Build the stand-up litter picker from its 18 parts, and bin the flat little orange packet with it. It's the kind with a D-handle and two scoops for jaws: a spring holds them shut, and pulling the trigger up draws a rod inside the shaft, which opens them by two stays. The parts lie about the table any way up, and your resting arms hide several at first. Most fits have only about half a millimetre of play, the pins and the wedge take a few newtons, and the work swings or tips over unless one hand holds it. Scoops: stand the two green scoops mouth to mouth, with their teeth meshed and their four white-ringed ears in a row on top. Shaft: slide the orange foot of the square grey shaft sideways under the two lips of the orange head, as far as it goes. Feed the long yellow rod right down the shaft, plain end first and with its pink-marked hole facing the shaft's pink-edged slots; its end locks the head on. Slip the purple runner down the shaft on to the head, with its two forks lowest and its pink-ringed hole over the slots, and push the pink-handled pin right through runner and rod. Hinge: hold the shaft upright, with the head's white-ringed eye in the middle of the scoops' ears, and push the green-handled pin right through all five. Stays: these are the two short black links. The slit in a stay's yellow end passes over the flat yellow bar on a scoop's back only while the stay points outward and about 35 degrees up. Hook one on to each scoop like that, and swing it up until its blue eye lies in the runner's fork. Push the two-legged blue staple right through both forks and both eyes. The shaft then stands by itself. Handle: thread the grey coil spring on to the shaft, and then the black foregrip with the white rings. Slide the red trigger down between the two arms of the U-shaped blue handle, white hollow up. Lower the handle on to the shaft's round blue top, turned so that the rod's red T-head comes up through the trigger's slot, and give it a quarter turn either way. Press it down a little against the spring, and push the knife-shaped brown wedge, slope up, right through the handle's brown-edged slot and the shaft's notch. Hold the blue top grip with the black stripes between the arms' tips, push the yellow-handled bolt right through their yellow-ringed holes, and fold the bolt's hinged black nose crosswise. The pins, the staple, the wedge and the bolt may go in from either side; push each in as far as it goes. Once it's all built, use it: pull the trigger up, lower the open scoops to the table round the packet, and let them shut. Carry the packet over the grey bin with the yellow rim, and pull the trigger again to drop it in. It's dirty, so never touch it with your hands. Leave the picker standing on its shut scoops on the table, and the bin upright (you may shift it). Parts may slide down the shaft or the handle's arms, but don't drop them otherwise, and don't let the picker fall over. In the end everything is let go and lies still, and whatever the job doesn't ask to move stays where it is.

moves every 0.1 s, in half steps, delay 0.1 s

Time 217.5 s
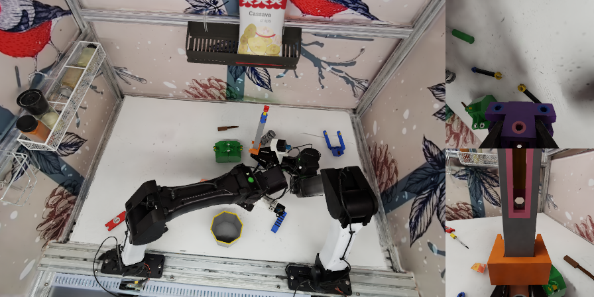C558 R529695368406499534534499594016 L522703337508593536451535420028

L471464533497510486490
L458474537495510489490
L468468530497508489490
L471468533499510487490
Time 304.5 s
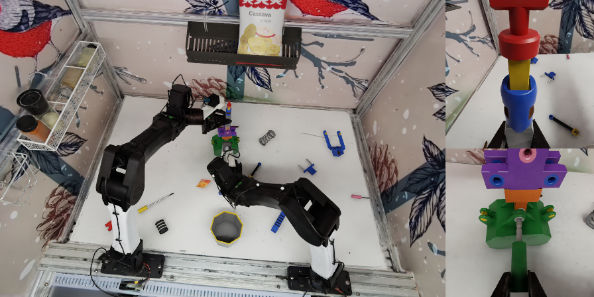C558 R508716374498552585600497504015 L509676392596525513510512401018

R510484519490502507490 L524524433453522500490
R510486519491502508490 L525526431453522500490
R511488520496502510490 L525526431455522499490
R511488520498504510490 L525526428453522498490
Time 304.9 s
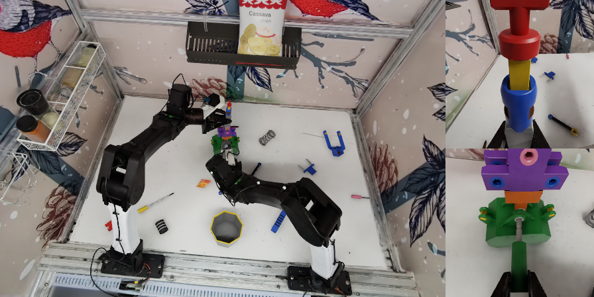C558 R508715374498556583600496505015 L509676392596526513510511401018

R511490520501504510490 L523526431453522498490
R510492519504504510490 L520526431455522499490
R510492519507504510490 L517526431455522499490
R510494519510504510490 L516526430455522499490
R511496517515504510490 L516526430455522499490
R511498517518504510490 L517526431455522499490
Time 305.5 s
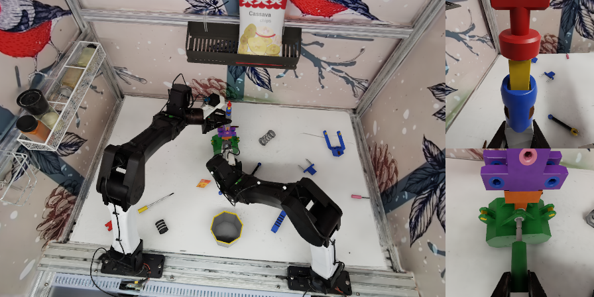C558 R508716374497554584600498505015 L509676392596526513510511401018

R510498519518502507490 L518526430453522498490
R508496517518504505490 L523526428453522498490
R508496517518504505490 L524526430455522499490
R508496517518504505490 L527528430455522499490
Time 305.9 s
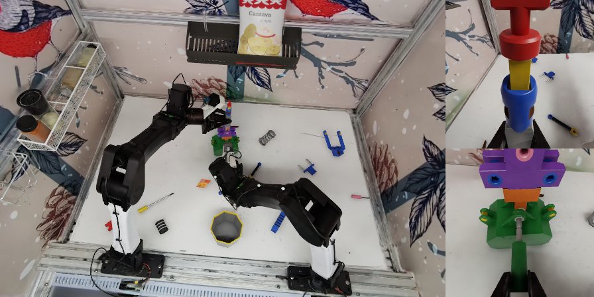C558 R508717374496550587600499505015 L509676392596526512510510401018

R508494517515504505490 L525526428455522499490
R508492517513506504490 L524526430455522499490
R508490517508506503490 L523526431455522499490
R508488517507506504490 L520526431455522499490
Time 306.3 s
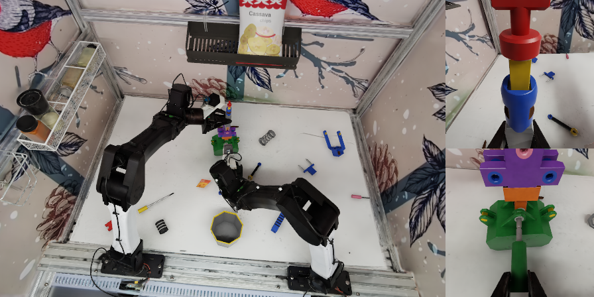C558 R508717374495547588600499506015 L509676392596526512510510401018

R510488519503504503490 L520526431456522498490
R510486519500504503490 L520528431456522498490
R510484519496504504490 L520526431456522498490
R508482520493504504490 L520528431455522499490
R510482519493506504490 L520526431455522499490
R511484517496504504490 L520526431453522498490
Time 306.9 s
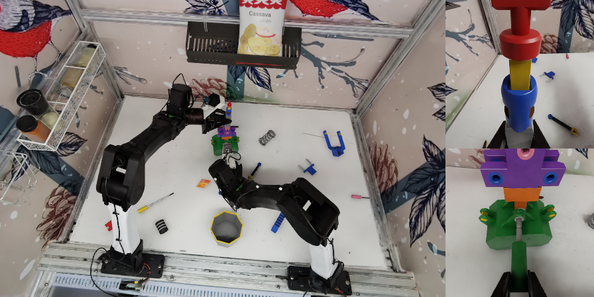C558 R508717374497549587600498505015 L509676392596526512510511401018

R511486517497504506490 L520526431453522498490
R511486517498504507490 L520528431453522498490
R511486517498504507490 L520528431453522498490
R511486517498504507490 L520526431453522498490
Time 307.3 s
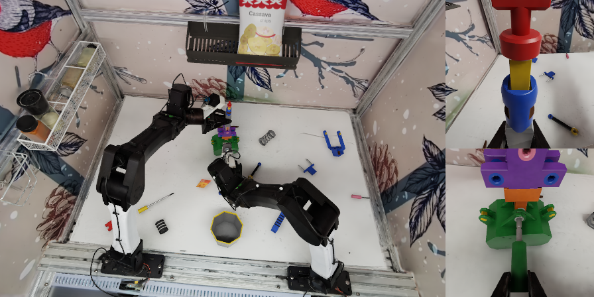C558 R508717374497550587600498505015 L509676392596526512510511401018

R511486517500504506490 L520526431453522498490
R511486517500504506490 L520526431453522498490
R511486517500504506490 L520526431453522498490
R511486517500504506490 L520528431453522498490
R511486517500504506490 L520526431453522498490
R511486517500504506490 L520526431453522498490
R511486517501504507490 L520526431453522498490
R500500500500500500490 L500500500500500500490
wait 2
L501502496
L503502492494502500490
L503504489492504500490
L505504485487506498490
L505504482484506498490
R501500496 L505504476482508498490
R500500492 L505506473479510498490
R502500487 L505506473479508498490
R502500484 L505506473479508498490
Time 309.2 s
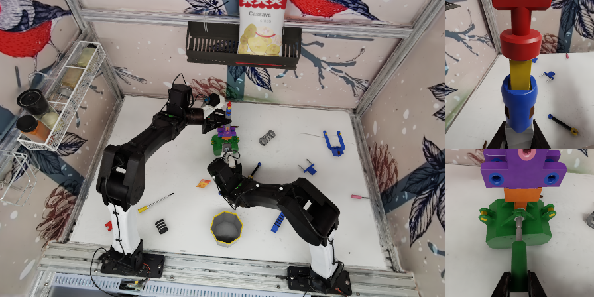C558 R508717374497550586600497505015 L509676392596526512510511401018

R502500479 L505506473479508498490
R502500476 L505506473479508498490
R505500473 L506506475479508498490
R505500473 L505506476480508500490
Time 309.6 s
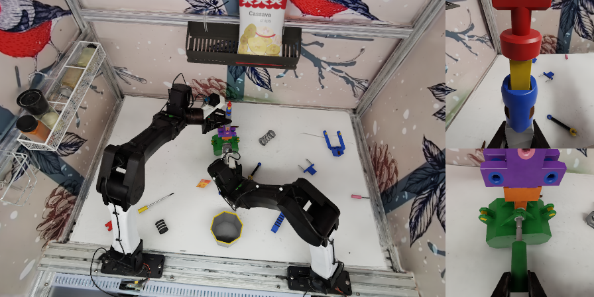C558 R508717373497550587600498504015 L510676392596526511509509401018

R505502476 L503508477482508498490
R505502482 L503508480484506498490
R503500480 L503508483487506498490
R502500476 L503508483489506500490
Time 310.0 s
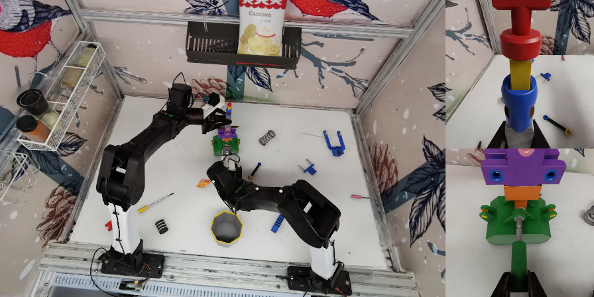C558 R508717371498549587600497504015 L510676391596526510509507401018

R503498472 L505508485489506500490
R505498470496498501490 L503508486489504500490
R505498470 L503508489492504500490
R505498470 L503508492493502501490
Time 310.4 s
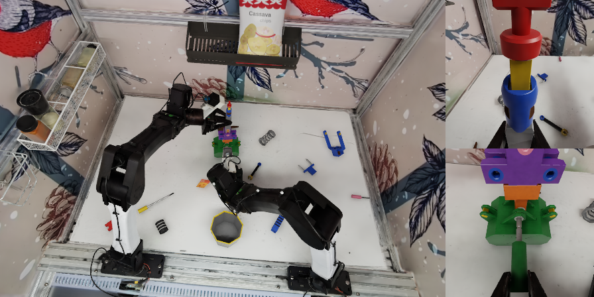C558 R508717369498549587600498504015 L510676390596525507507504400018

R503498469 L503508494
R505498468496498501490 L503508497
R506498469 L501506499
R506498469 L501506501
